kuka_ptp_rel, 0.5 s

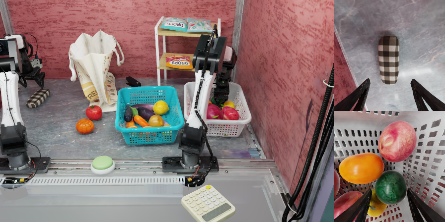R joints -25 116 88 -48 -9 -109, 407 -467 62, 27 2 -96, 96 -9 27, 75. L joints 15 132 120 -67 6 24, 484 411 95, 22 -5 -98, -18 -98 1, 84. Camera -861 -207 761, 86 -1 -52, -1 -100 0

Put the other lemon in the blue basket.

R: PTP_REL {A1 -2.48, A2 5.98, A3 14.94, A4 -15.26, A5 2.83, A6 0.70}
R: GRIP(64.6)
